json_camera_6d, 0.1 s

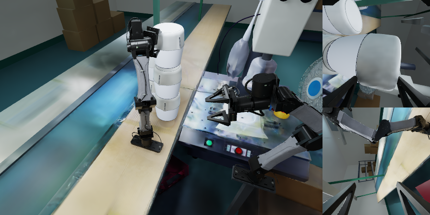R 178 5 656, -97 14 21, 24 72 65, 91. L -15 -336 905, 52 -38 76, 12 -85 -51, 88. Camera 910, 0 -76 -65
{"right": {"position": [0.178, 0.005, 0.656], "rotation": [0.064, -0.685, 0.726, 0.244, 0.716, 0.654], "gripper": 0.091}, "left": {"position": [-0.015, -0.336, 0.905], "rotation": [-0.843, -0.359, 0.400, 0.120, -0.851, -0.512], "gripper": 0.088}}

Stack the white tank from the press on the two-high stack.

{"right": {"position": [0.178, 0.005, 0.656], "rotation": [0.063, -0.685, 0.726, 0.245, 0.716, 0.654], "gripper": 0.092}, "left": {"position": [-0.015, -0.330, 0.908], "rotation": [-0.838, -0.350, 0.418, 0.121, -0.867, -0.483], "gripper": 0.069}}
